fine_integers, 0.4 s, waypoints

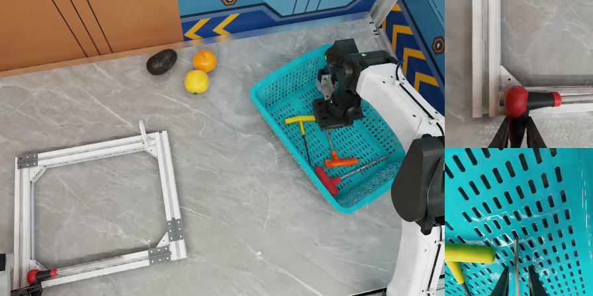R 440 -324 18, -2 -1 -100, -4 -100 1, 20. L 199 383 54, 45 -12 -89, -4 -99 11, 20. Camera 160 7 774, 34 -8 -94, -20 -98 1
44018,-32409,1816,31329,-670,-278,2038,19853,38272,5358,29439,-224,7009,1983

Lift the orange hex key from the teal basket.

43846,-32323,1515,31416,-569,-346,2138,19949,38249,5122,29260,-25,7126,0
